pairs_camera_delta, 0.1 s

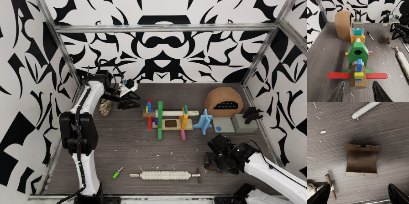R 292 289 803, 5 43 90, 98 15 -13, 89. L -74 -2 834, 91 26 34, 1 78 -63, 43. Camera 882, 0 -63 -78

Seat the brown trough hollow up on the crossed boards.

R: position x=+6 y=+11 z=+0 rotation rx=+0.6 ry=+2.0 rz=+1.7 grip=+1 | L: position x=+0 y=+0 z=+0 rotation rx=+0.0 ry=-0.1 rz=+0.0 grip=+1
